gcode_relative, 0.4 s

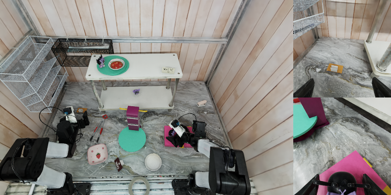R 275 -221 58, 51 64 -58, 78 -63 -1, 70. L 375 327 126, 97 11 -21, 13 -99 5, 93. Camera -118 -57 882, 63 -2 -78, -2 -100 1

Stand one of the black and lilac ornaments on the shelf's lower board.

T1 G91 G1 X0.2 Y-0.2 Z0.4 A-0.3 B0.0 C-0.2 S64.9
